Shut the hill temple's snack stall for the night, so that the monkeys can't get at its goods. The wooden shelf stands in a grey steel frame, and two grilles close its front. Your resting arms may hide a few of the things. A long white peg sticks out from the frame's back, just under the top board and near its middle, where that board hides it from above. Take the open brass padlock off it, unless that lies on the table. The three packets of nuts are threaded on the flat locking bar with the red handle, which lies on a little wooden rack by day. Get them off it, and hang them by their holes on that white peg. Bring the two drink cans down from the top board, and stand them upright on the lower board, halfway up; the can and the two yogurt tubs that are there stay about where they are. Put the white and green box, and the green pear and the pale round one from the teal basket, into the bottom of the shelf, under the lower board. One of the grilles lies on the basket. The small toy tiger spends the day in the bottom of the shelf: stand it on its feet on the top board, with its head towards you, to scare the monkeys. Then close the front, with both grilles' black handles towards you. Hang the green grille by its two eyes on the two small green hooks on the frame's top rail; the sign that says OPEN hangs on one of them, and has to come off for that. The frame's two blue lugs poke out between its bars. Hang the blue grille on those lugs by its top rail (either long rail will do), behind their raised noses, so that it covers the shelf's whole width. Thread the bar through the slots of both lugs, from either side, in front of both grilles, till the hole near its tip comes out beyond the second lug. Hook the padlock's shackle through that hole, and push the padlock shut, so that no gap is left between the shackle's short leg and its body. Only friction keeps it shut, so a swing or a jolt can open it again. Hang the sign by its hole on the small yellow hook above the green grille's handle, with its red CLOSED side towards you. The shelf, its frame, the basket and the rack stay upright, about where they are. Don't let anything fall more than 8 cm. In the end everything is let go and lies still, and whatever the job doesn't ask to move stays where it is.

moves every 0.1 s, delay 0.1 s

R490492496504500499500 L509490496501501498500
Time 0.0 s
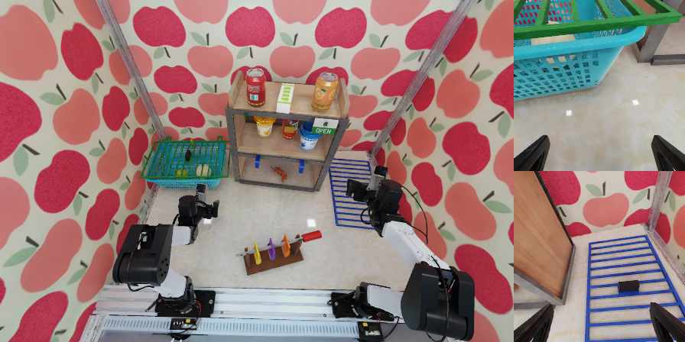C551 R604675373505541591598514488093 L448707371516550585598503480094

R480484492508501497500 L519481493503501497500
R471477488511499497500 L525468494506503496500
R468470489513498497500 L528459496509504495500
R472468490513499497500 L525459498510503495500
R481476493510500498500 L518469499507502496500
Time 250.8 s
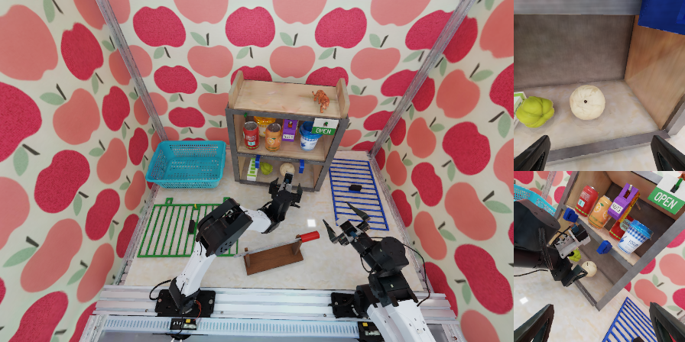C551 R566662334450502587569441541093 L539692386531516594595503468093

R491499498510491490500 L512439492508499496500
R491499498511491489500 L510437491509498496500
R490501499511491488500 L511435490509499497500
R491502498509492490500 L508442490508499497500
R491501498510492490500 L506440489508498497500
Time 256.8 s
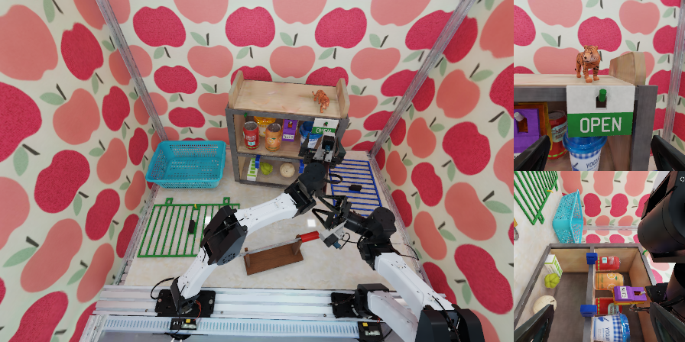C551 R551659340413500549499400499093 L558622383522474594597502478093

L505504517498502502500
L504503515498502502500
L503504514
L503501513499501500500
L504497512500500499500
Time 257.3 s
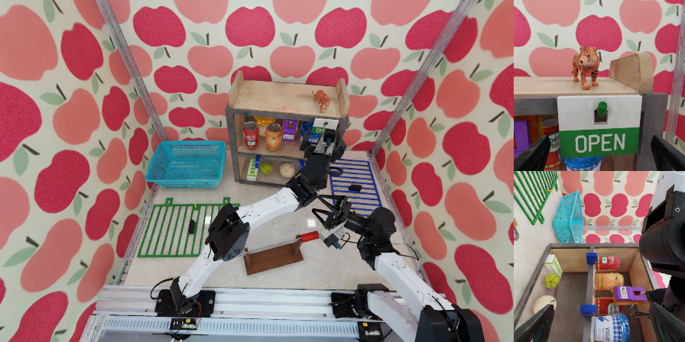C551 R551659340413500549499400499093 L560621388522474594597502478093

L504500509
L503503506
L501507505
L501507505
L501507505
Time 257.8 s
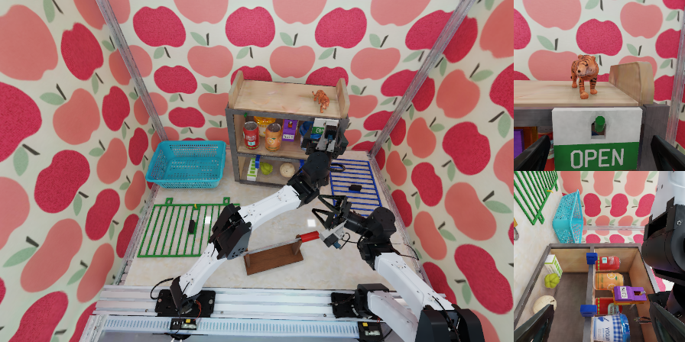C551 R551659340413500549499400499093 L561618390521472594598501478093

L500506505
L501506505
L500506505
L500506505
L500507505
L500507505
L500507505
L500507505
L500507505
L500506504
L501506503
L502505502
L503505501
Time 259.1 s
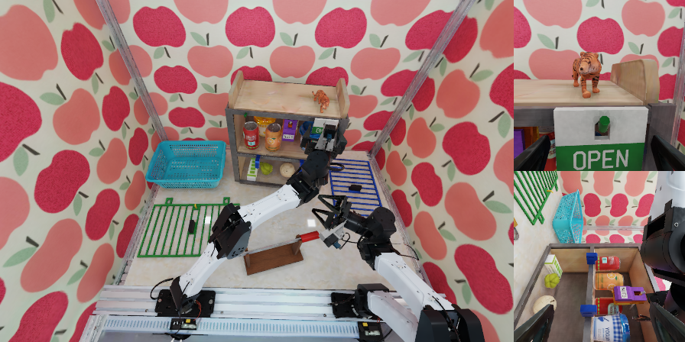C551 R551659340413500549499400499093 L560619391521473594598501478093

L503504501
L502503500
L502502500
hold
hold
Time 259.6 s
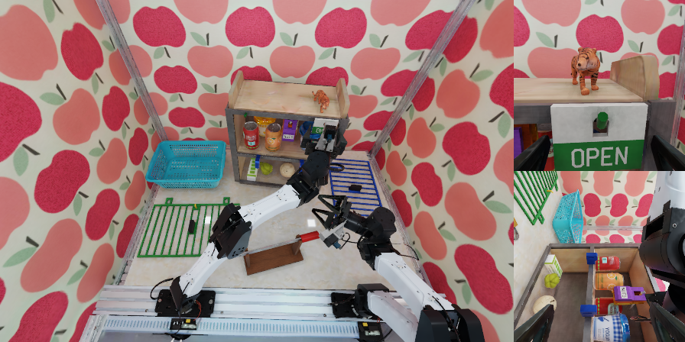C551 R551659340413500549499400499093 L560620391521474594598501478093

hold
L501501500500501500460
L501500500500501500460
L501493495500501500460
L502485490500501500460
L500478486501500499460
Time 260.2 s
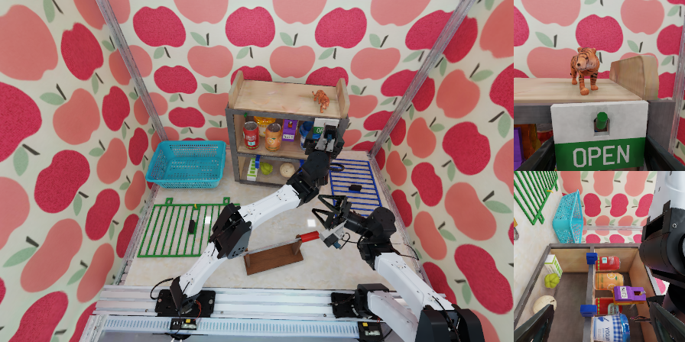C551 R551659340413500549499400499093 L561620391522474594598501478076

L496471484
L495473481501499499490
L495475479
L492469473503499497490
L490463468504500496490
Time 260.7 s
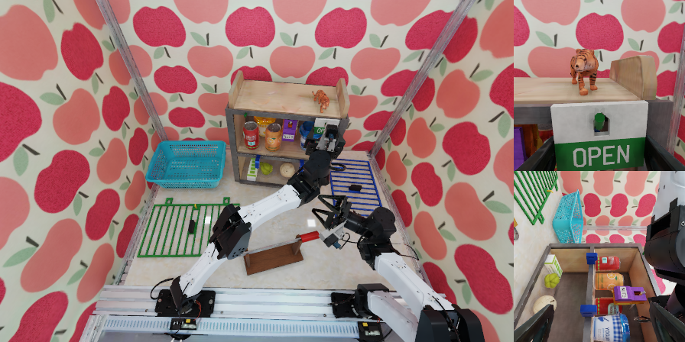C551 R551659340413500549499400499093 L561620390520476595598502480076

L491464461504502495490
L494465455505504494490
L494466449504507492490
L494467445504509491490
L489469449504511490490
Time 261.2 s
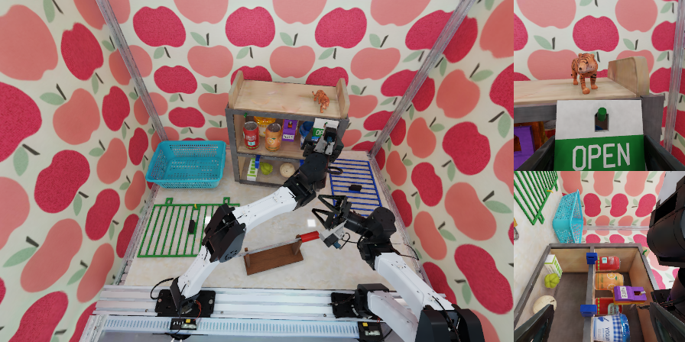C551 R551659340413500549499400499093 L559619385526476593597506475076

L485474457503512490490
L489480459504518493460
L490488462504521495464
L480491462504523495480
L500500500500500500500
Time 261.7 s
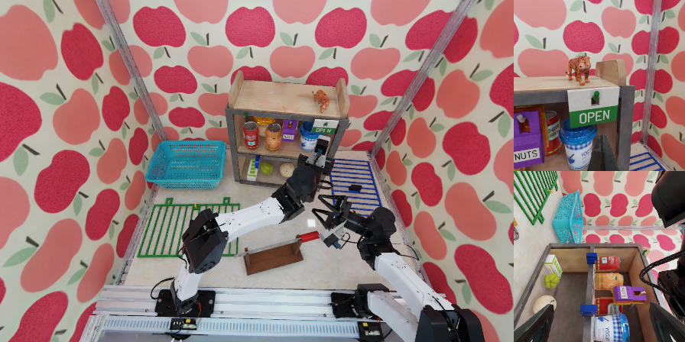C551 R551659339413500549499400499093 L555622371543477587590504457000

L500500500500500500500
L503499502
L497510496499500503500
L497500495
L496495495
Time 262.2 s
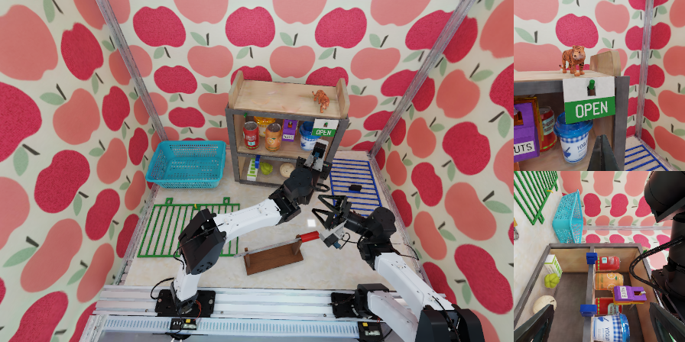C551 R551659339413500549499400499093 L556623372543478588590503457000

L496494495
L496494495
L496494495
L496494495
L496494495
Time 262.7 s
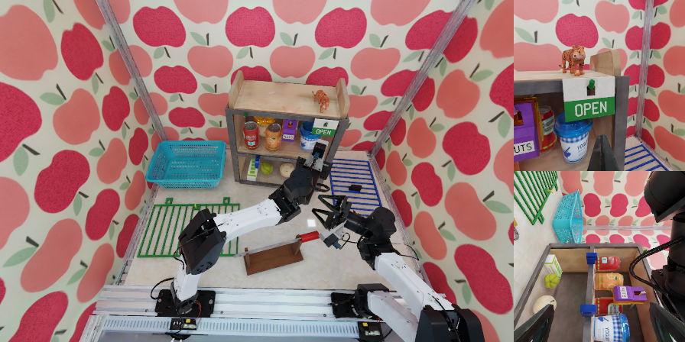C551 R551659339413500549499400499093 L556623372543478588590503457000

L496494495
L495491495
L495488496
L495486496
L494486496502500497500
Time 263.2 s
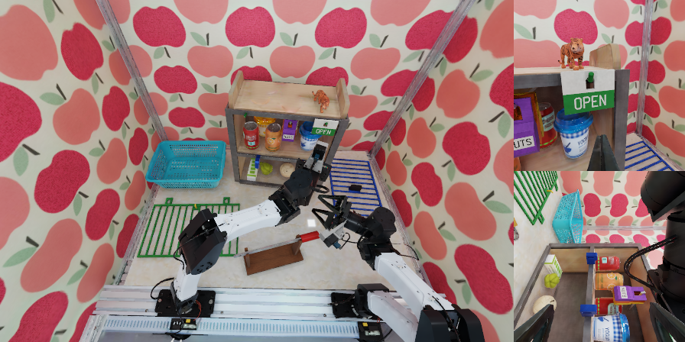C551 R551659339413500549499400499093 L556625372543479588590505457000

L494486496502500497500
L494486496502500497500
L495485496502500497500
L495485496502500497500
L495486496502500497500
L495488497
L496489497
L496489497
L496489497
L497490499501495498540
L497490500502490498540
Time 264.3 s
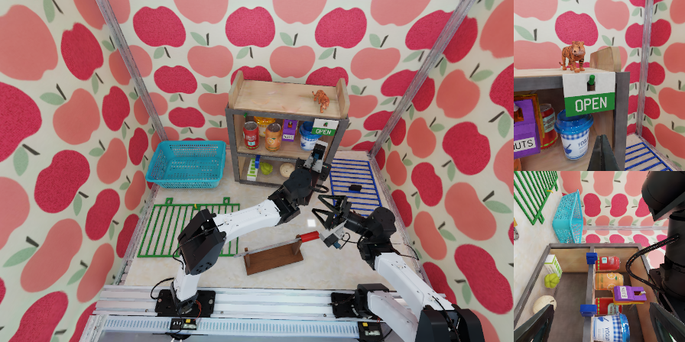C551 R551659339413500549499400499093 L555624372543479588590504457016

L498491504502487498540
L502492507502487498540
L505503513500486499540
L506514518498486502523
L506518518497487503508
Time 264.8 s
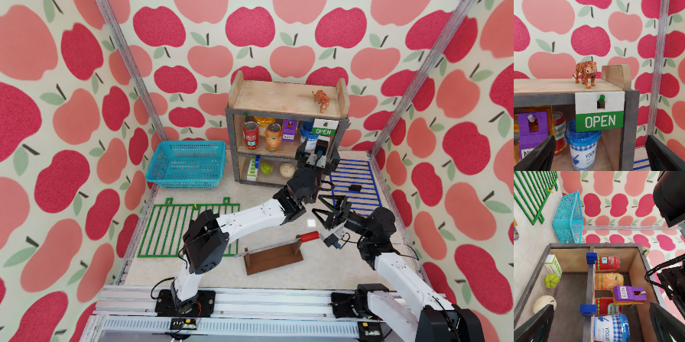C551 R551659339413500549499400499093 L554618373531474592595502469086

L506516515498489502500
L505514513498490502500
L508512511498492501500
L510512510499494501500
L512512509499496501500
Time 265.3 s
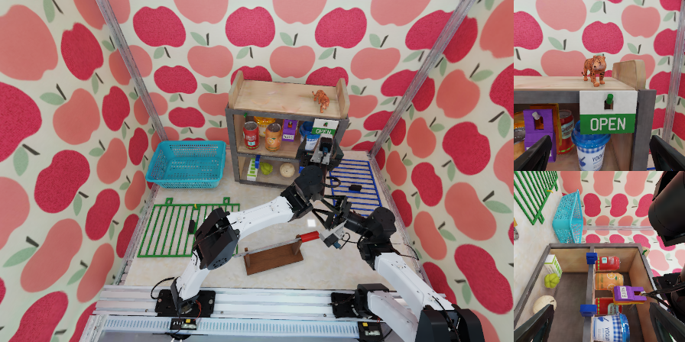C551 R551659339413500549499400499093 L555619378520474595598501480090

L511514507499498501500
L509514505
L508513504
L507513504
L507513504
L507513504498499502500
L508513504498499502500
L508513504498499502500
L508513504498499502500
L507513504498499502500
L507513504498498502500
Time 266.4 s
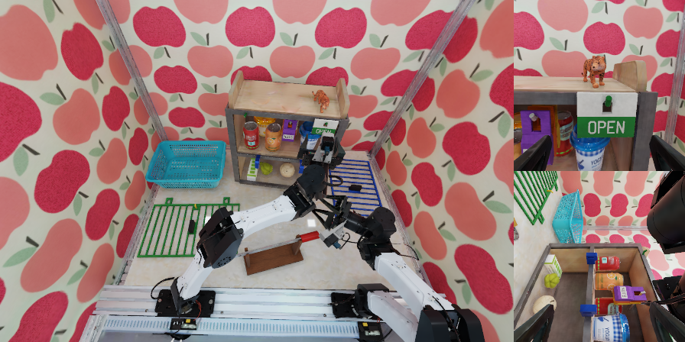C551 R551659339413500549499400499093 L556619379519473595598500481090

L507513503498499502500
L506512503
L506511502
L506511502
L506511502
L506511502
L506511502
L506510502
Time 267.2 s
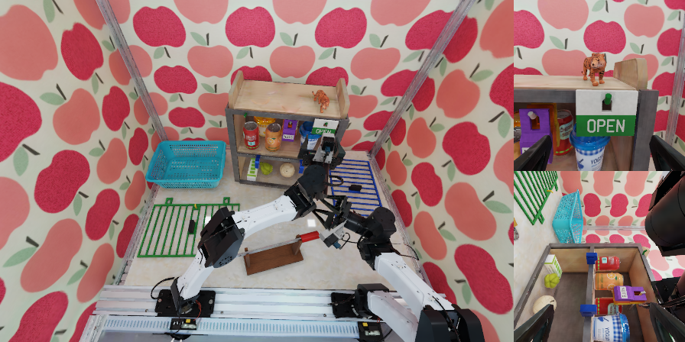C551 R551659339413500549499400499093 L556621380518474595598501481090

L504506501
L502502500
hold
L500498500
hold
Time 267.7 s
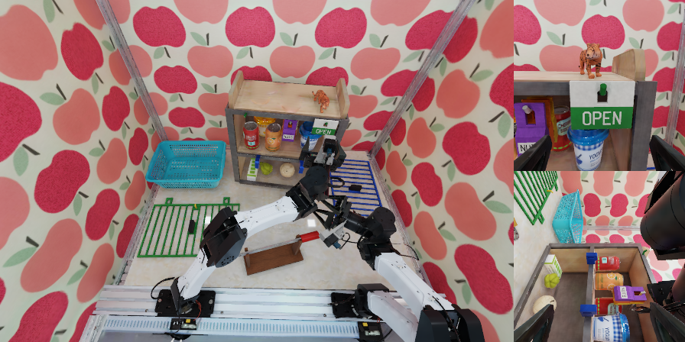C551 R551659339413500549499400499093 L557623380518476595598502482090

hold
hold
hold
L501501510
L501501519499501501500
L501502519
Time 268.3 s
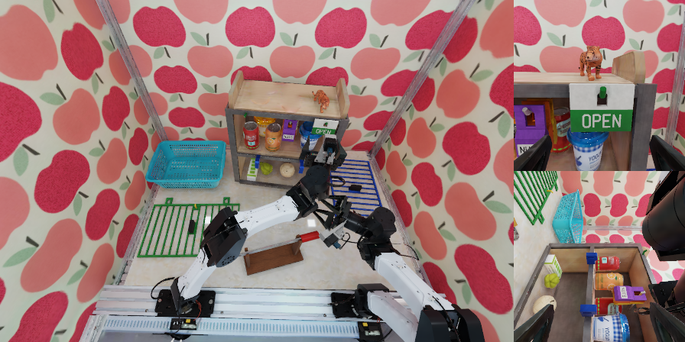C551 R551659339413500549499400499093 L558622380518475595598501482090

L501502521
L501501521
L503499519
L502502513
L502502511500501501500
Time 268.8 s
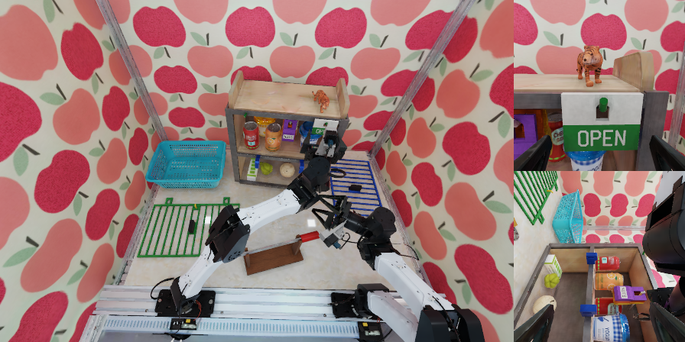C551 R551659339413500549499400499093 L559621387518476595598502482090

L501502511
L501500513500500500500
L499501512
L500499511500499500500
L502498509
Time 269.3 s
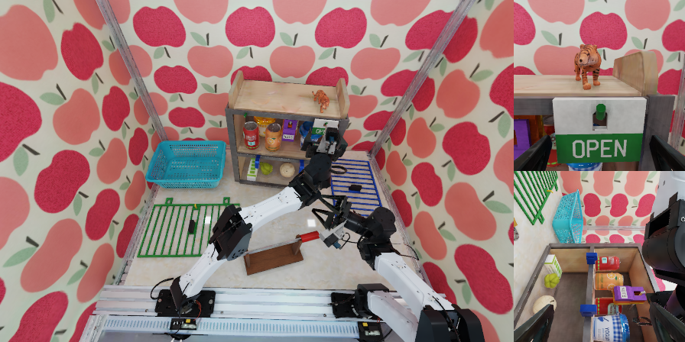C551 R551659339413500549499400499093 L560621389518476595598502482090

L501499508
L499502506
L498504505
L498503505
L498502505
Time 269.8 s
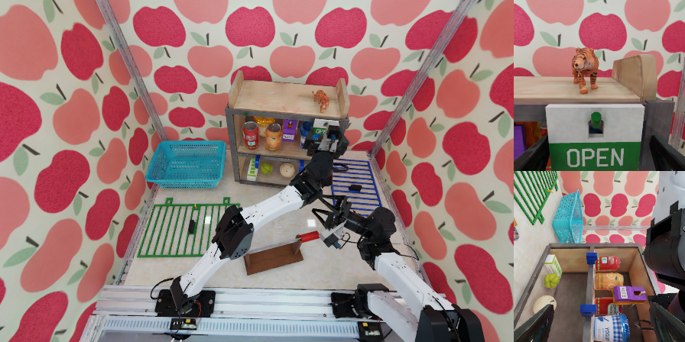C551 R551659339413500549499400499093 L561620390517476595598502483090

L498502505
L497502505
L497502505
L497502505
L497502505
L497502505
L497502505
L498502504
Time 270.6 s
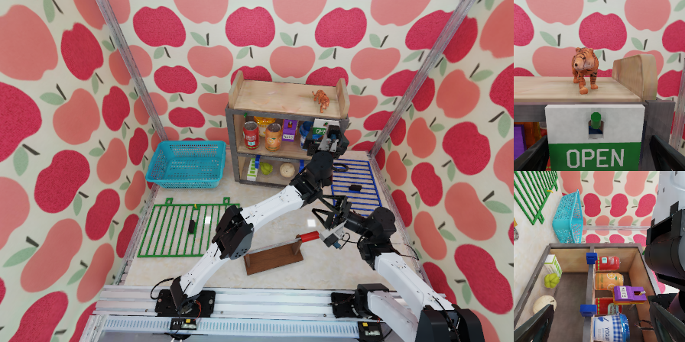C551 R551659339413500549499400499093 L561620390517476595598502483090

L499502503
L500502501
L501502500
hold
L502502500
L502502500
L501501500
L501502500
L501502500
L502502500
L501502500
hold
L501502500501501499460
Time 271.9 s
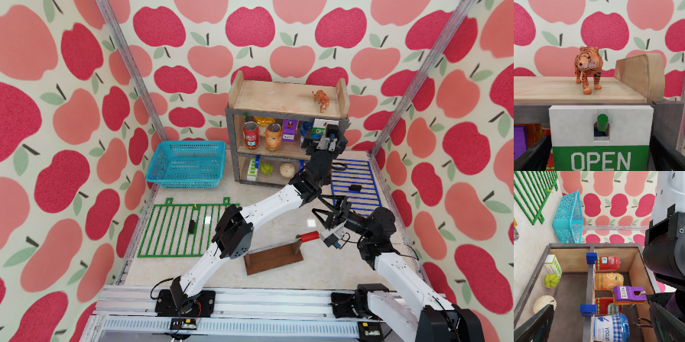C551 R551659339413500549499400499093 L560620391516476596599502484090

L501501500501501499460
L502501500501501499460
L502502500500501500460
L502501500500501499460
hold
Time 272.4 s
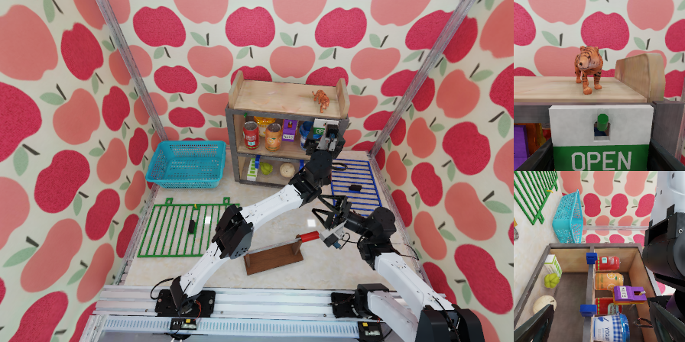C551 R551659339413500549499400499093 L560620391516476596599502484077

hold
L502498499
L503496498500501501490
L503493496
L502491495
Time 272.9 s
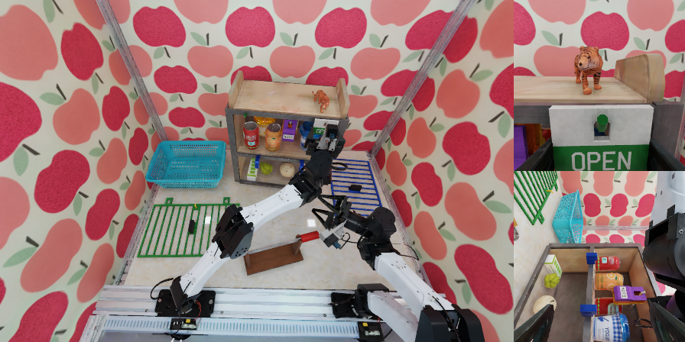C551 R551659339413500549499400499093 L560620392517476596599502483077

L502489494
L501487493501500499490
L500485492
L498485492
L499488492
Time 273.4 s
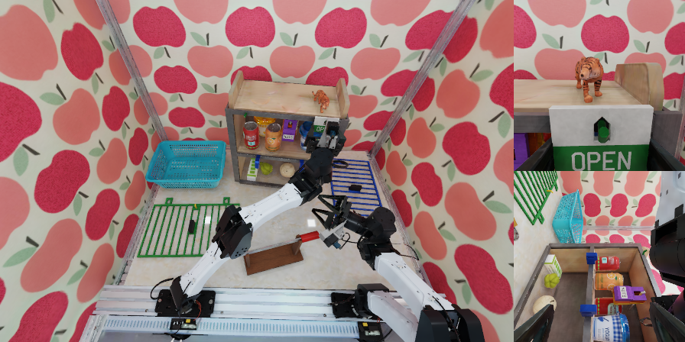C551 R551659339413500549499400499093 L560617391517476596599501483077

L498486490501500499490
L497483489
L496481488502499497490
L497484488501499499490
L497487487501499500490
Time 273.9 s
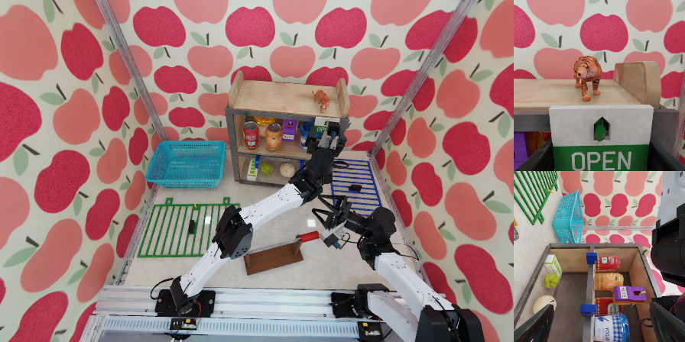C551 R551659339413500549499400499093 L561618391517477596599502483077

L497487488
L496485486
L495482484
L495479483
L495475481502501498490
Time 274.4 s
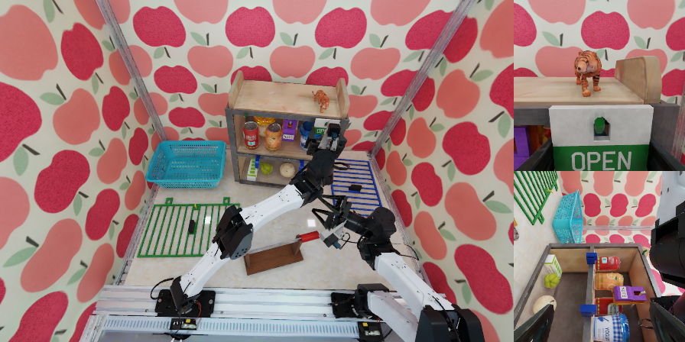C551 R551659339413500549499400499093 L560619390516478596599503485077

L495474478503501497490
L494472476503501496490
L495472476503501496490
L500500500500500500490
hold
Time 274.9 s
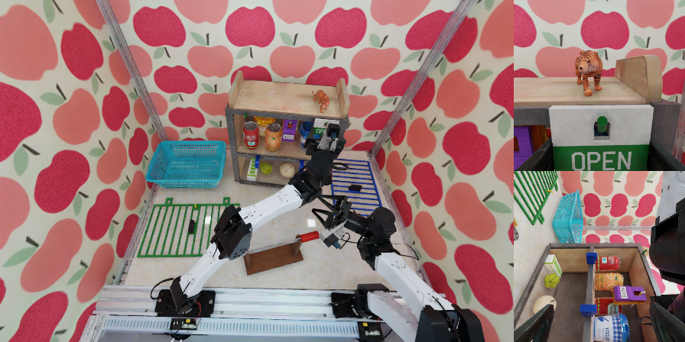C551 R551659339413500549499400499093 L560619390516478596599504484077

hold
L500499498
L500498497498501500490
L498497497496503501490
L497494497495503501490
L497492495494504501490
L496489494494504502490
L496489494494505502490
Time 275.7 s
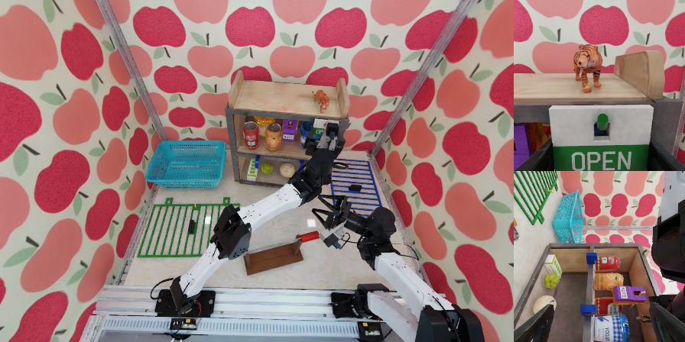C551 R551659339413500549499400499093 L560620391518482597598503482077

L496489494494505502490
L497489493494506502490
L498489492494506502490
L498489492495506503490
L498489492495506503490
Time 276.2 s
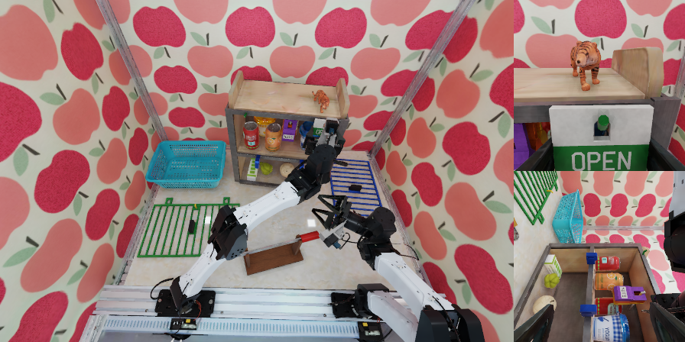C551 R551659339413500549499400499093 L560620390521488597598503479076

L498488492495507502490
L498488492494507502490
L498488492495507502490
L498487492495506502490
L497486492496506501490
